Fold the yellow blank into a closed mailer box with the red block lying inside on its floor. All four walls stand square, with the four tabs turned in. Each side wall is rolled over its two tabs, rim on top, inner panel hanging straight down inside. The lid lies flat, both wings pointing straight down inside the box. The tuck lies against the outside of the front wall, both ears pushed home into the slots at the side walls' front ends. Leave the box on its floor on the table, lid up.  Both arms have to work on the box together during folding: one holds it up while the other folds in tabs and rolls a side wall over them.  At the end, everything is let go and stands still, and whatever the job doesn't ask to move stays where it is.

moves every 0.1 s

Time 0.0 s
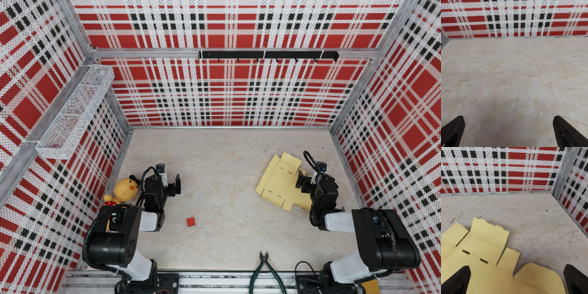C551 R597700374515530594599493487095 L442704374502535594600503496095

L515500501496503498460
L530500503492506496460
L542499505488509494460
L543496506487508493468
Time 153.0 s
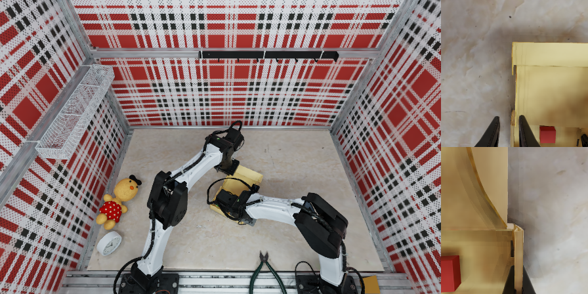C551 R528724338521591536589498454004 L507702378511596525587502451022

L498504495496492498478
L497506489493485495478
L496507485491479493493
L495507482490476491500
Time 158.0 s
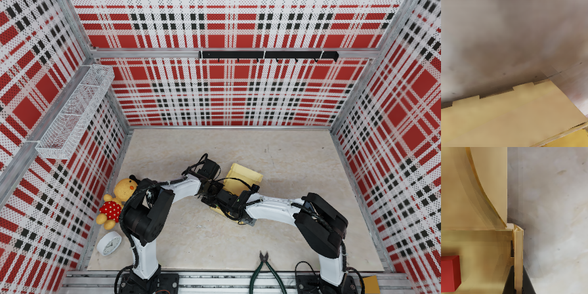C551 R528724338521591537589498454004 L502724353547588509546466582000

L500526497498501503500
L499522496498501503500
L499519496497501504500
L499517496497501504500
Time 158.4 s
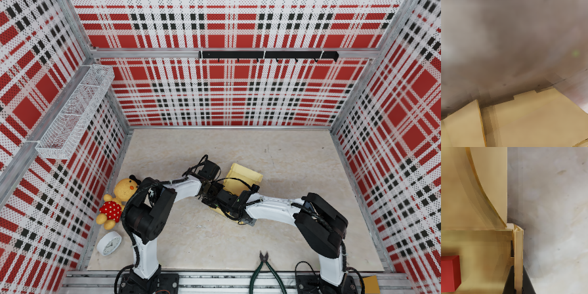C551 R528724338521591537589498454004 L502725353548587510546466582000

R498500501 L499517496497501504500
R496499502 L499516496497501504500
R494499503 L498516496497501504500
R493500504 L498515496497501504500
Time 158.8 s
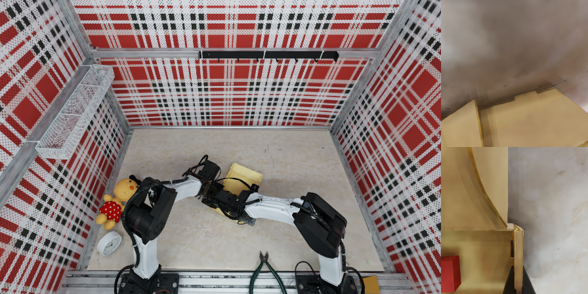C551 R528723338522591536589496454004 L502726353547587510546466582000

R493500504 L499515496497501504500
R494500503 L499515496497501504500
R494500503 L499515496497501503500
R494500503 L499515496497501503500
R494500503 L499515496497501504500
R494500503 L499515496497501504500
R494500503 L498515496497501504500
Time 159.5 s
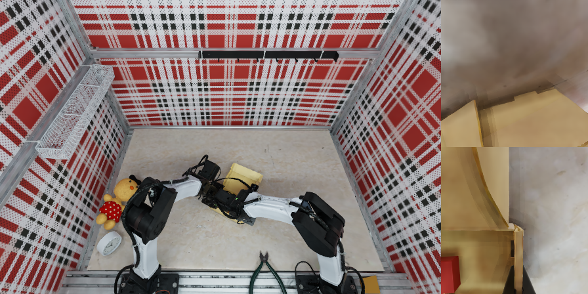C551 R528724338523591535589495454004 L502726353548587510546466582000

R495499503 L498515496497501504500
R495499503 L498515495497501504500
R495498503 L498515495497501504500
R496499503 L498514494497501503500
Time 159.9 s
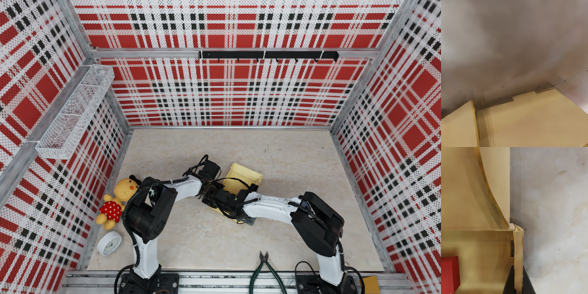C551 R528724339523591535589495454004 L503726353548587510546466582000

R496498503 L498514494497501503500
R496498503 L498514494497501503500
R496498503 L498514494497501503500
R496499502 L498514494497501503500
R496498502 L498514494497501503500
R496498502 L498514494497501503500
R496499503 L498514494497501503500
R497499502 L498515494496501504500
R497499502 L497514493496501504500
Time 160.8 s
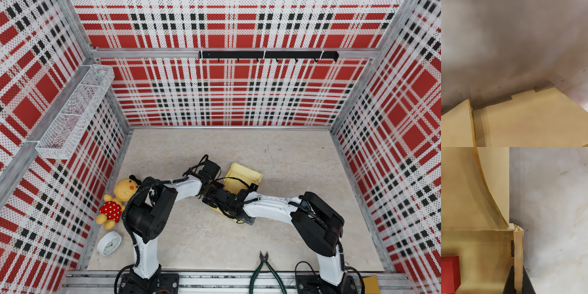C551 R527724339523591535589496454004 L503726354548587510546465582000

R498499501 L497515492496501504500
L496515492496501504500
L496515491496501504500
L496515491496501504500
L497496492496501504500
L497478494496501504500
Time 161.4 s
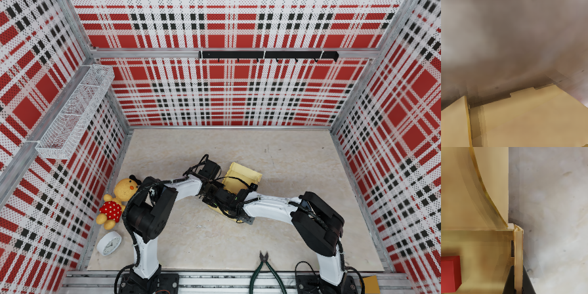C551 R526723340520591537589499454004 L503725354547588510546466582000

L498461495496501504500
R509502494497500496496 L499445498498501502500
R515504490496500493496 L495453500503508503500
R517504489495500492496 L490467500507515505500
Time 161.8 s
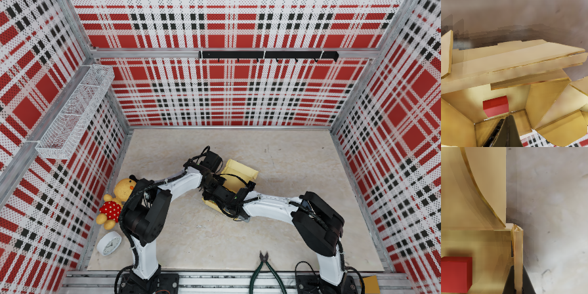C551 R523722342516590540589504454004 L503714354545589507550468581000

R516504490495500493496 L486485498509521508500
R513504491496500494496 L484493498510524509500
R510504493497500495496 L484492503512525508500
R507503495498500497496 L484491507513526508500
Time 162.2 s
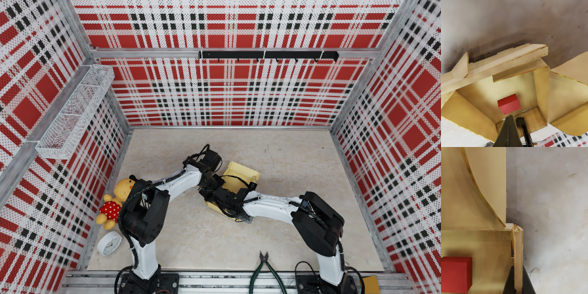C551 R525723340520591537589499454004 L500713353541591503568468566000

R505503497 L484491508514526508500
R503503498 L484492508514527508500
R501502499 L483494508513527508500
L483493509514527508500
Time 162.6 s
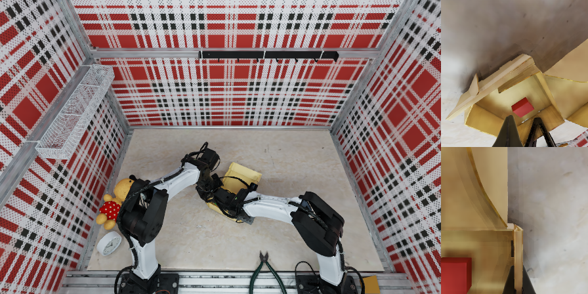C551 R526723340522591536589497454004 L496713354535593503584467543000

L484493510514527508500
L484493509514527508500
L484492509514527508500
L484491510514527508500
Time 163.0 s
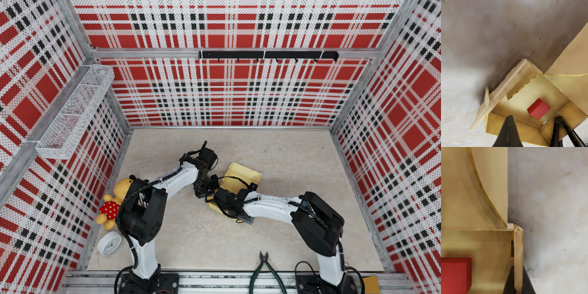C551 R526723340522591536589497454004 L492714355530595504594469517000

L484491510514527508500
L484490509514527508500
L484490509515527507500
L484489509515527507500
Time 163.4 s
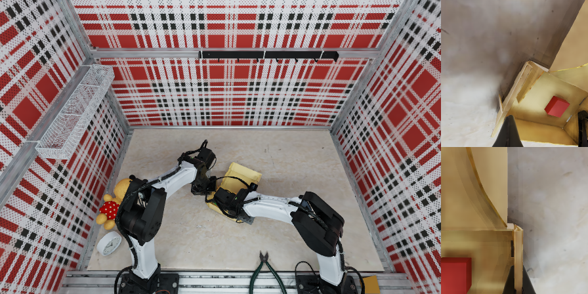C551 R526723340522591536589497454004 L488714356525596506596475491000

L484489508515525507500
L486488509514523506500
L488488509513520505500
L489488509513519505500
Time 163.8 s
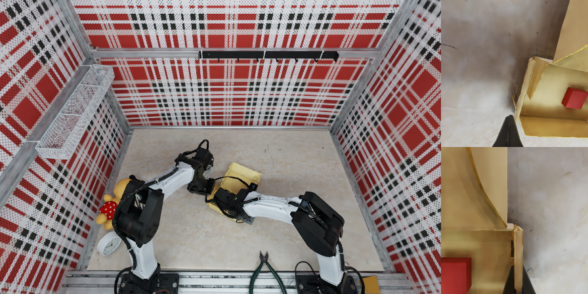C551 R526723340522591536589497454004 L485714357522597509593482468000

L489489509513519505500
L489489509512518504500
L492488509510513503500
L495488508508508501500
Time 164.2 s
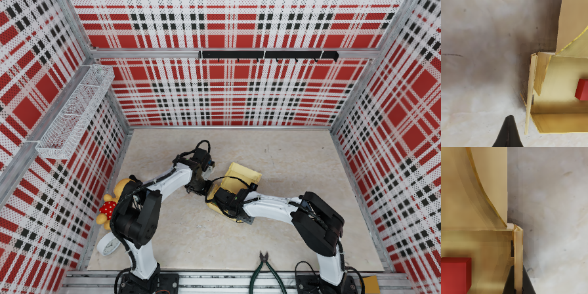C551 R526723340522591536589497454004 L482714358520597512588488454000

L497488507507505500500
L498488506506503500500
L498488506506502500500
L498488506506501499500
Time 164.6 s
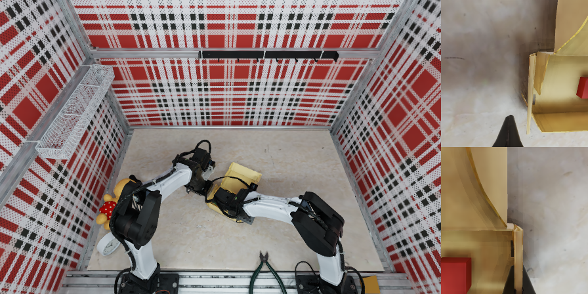C551 R526723340522591536589497454004 L482713358520597513586489451000

L498490505505500499500
L499494504503500500500
L499499502
hold
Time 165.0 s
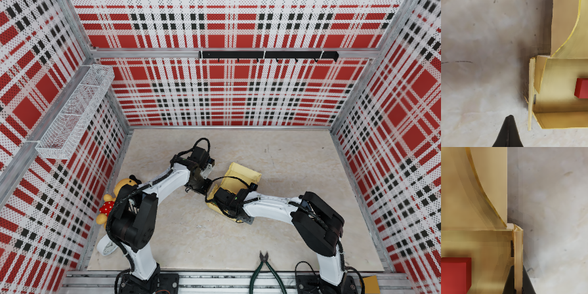C551 R526723340521591536589497454004 L482711359520596517586491450000

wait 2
L504515502
L506526503499499500500
L507534503
L507534502498498500500
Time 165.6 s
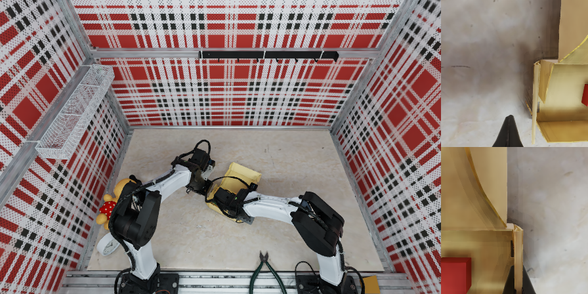C551 R526723340521591536589497454004 L482716360520596518586491451000

L511524499
L515514497
L515509497
L513509494
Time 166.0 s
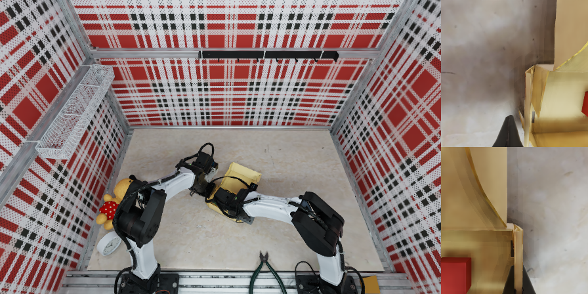C551 R526723340521591536589497454004 L486719360521596519586491450000

L509510493498498501500
L508510492497498501500
L509510492497498501500
L509510492497498501500
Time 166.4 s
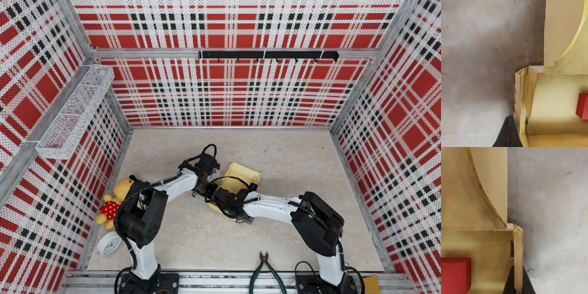C551 R526723340522591536589497454004 L488719359520596519587492451000

L509509492497498501500
L508510492497499500500
L506509493497499500500
L505509494497499500500
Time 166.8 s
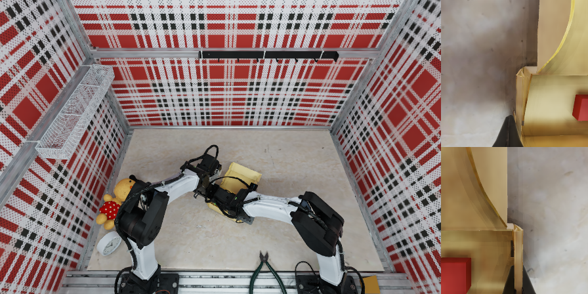C551 R526724340522591536589497454004 L489719359520596520587492451000

L504509494497499500500
L504509494497499500500
L504509494497499500500
L503509494497500500500
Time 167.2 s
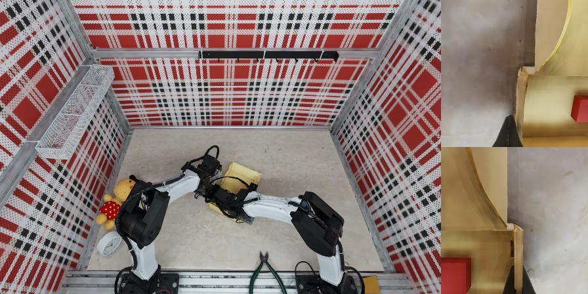C551 R526724340522591536589497454004 L490720358519596520587492452000

L501507496497500500500
L500504497
hold
hold
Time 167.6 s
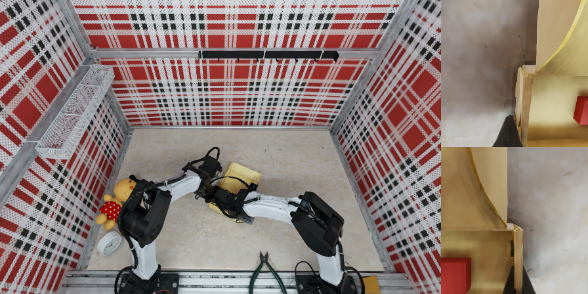C551 R526724340522591536589497454004 L490721357519597518588492452000

hold
L505499505
L509499509
L510499509
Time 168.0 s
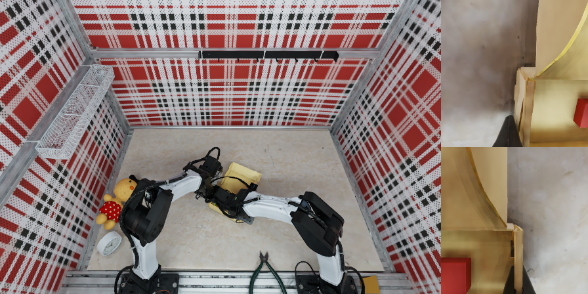C551 R526724340522591536589497454004 L491723358519597517587491452000

L510496506
L509494503
L508494502
L506494503
